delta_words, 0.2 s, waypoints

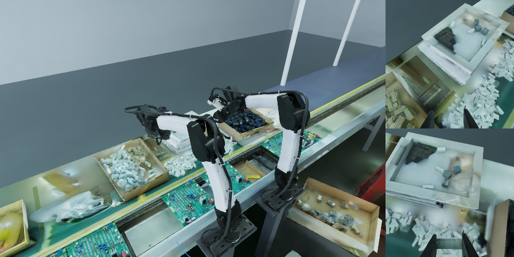R 118 648 1037, -52 71 48, 63 -6 78, 27. L -142 638 889, 12 67 73, 99 0 -16, 33. Camera 824, 0 56 83, 100 0 0

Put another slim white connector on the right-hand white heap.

R right 31 down 76 near 26 tipnear 2 cw 3 close 6 L right 0 close 1
